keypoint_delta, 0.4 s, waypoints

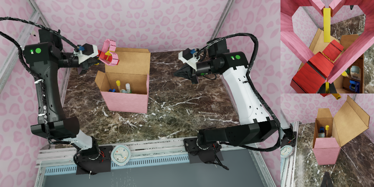R 148 527 421, -88 46 14, 16 0 99, 0. L -183 457 446, 81 44 39, 20 42 -88, 3. Camera 869, -2 85 52, 100 3 0

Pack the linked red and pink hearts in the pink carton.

R500500500500500500500500500 L502502498507488496509492489
